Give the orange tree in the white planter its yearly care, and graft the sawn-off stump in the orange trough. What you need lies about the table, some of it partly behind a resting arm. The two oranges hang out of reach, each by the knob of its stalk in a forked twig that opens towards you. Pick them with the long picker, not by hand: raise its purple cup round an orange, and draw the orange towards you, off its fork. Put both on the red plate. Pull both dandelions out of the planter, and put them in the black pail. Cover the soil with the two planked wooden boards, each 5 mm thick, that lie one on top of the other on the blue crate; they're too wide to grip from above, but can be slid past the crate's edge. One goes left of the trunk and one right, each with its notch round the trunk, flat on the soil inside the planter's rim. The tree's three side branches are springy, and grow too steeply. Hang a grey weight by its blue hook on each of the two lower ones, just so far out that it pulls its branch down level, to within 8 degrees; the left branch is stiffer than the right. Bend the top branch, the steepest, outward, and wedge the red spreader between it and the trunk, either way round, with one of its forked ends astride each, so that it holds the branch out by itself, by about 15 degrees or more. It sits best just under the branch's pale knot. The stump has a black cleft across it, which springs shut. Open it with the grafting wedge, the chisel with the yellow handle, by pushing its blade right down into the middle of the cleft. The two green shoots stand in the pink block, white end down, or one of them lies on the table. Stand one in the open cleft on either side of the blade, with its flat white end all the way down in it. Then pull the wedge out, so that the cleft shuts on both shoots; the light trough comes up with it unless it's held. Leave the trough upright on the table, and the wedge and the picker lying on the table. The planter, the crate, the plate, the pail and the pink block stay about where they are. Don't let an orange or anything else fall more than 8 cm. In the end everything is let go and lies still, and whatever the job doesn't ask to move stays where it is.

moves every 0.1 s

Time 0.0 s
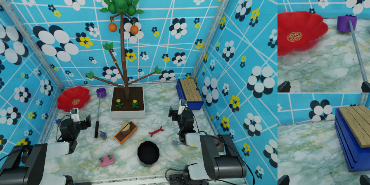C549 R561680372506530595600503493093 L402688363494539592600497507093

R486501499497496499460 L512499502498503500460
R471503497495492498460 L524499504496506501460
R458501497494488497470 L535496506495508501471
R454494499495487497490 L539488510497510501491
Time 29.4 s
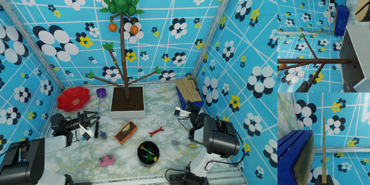C549 R575671377492500600502400501005 L439661347592500540500600499045

R457476472506476498495
R462476475507478498495
R461476473507477498495
R459480470506476499495
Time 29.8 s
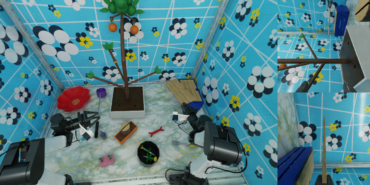C549 R565669371472500596502400501005 L439661347592500540500600499045

R466482474505481499495
R465481472505479499495
R463482470505477498495
R460484466505475498495
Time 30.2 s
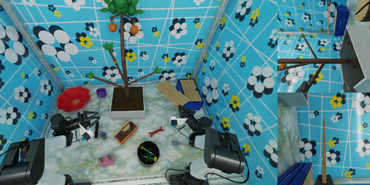C549 R556666365455499589503400501005 L439661347592500540500600499045

R460486465505474498495
R463488467504475499495
R467490468503476499495
R468491469503477499495
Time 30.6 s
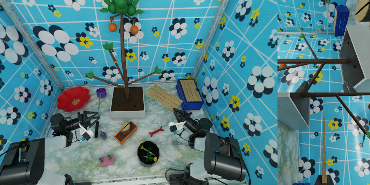C549 R546664357437499577502400500005 L439661347592500540500600499045

R467492470503477499495
R464493472502476499495
R462494473501475499495
R458492477502475499495
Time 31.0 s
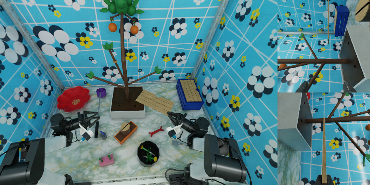C549 R535664351421500561503400503005 L439661347592500540500600499045

R457490482503475499495
R455488489504475498495
R456491494503476499495
R468495496502482499495
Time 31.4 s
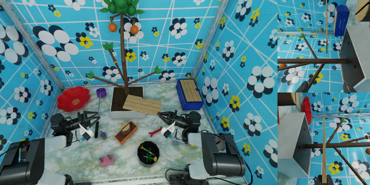C549 R520662349408500539502400503005 L439661347592500540500600499045

R470497497502484499495
R471495498503485499495
R470493500504485499495
R476495499504488499495
